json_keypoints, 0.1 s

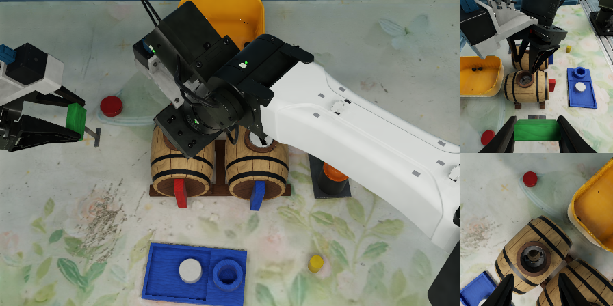R 353 68 163, 34 35 -87, 72 -69 1, 47. L 320 201 229, 6 -83 -55, -100 -1 -8, 44. Camera 11 4 730, 46 0 -89, 0 -100 0
{"right": {"points": [312.3, 26.1, 267.9, 329.0, 91.0, 162.8, 377.8, 44.6, 163.5]}, "left": {"points": [313.8, 300.3, 295.3, 288.7, 200.1, 226.3, 352.2, 201.1, 231.2]}}

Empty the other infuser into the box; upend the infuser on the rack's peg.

{"right": {"points": [313.0, 27.1, 272.4, 330.5, 93.3, 168.2, 379.6, 46.6, 168.8]}, "left": {"points": [313.9, 300.3, 295.3, 310.4, 200.5, 228.0, 330.4, 200.8, 229.6]}}
